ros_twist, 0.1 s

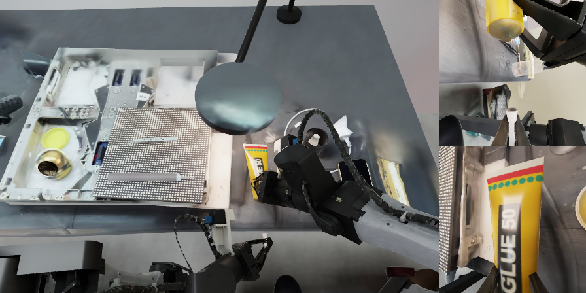R 254 -75 81, 46 46 -76, 3 -86 -50, 27. L 126 -80 71, 55 -77 -32, -7 -43 90, 7. Camera -1 4 710, 49 2 -87, 1 -100 -2

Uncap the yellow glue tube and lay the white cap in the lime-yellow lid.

right_twist: {linear: {x: 0.000, y: 0.000, z: 0.000}, angular: {x: 0.00, y: 0.00, z: 0.00}}
right_gripper: {position: 0.000}
left_twist: {linear: {x: 0.000, y: 0.000, z: 0.000}, angular: {x: 0.00, y: 0.00, z: 0.00}}
left_gripper: {position: 0.000}
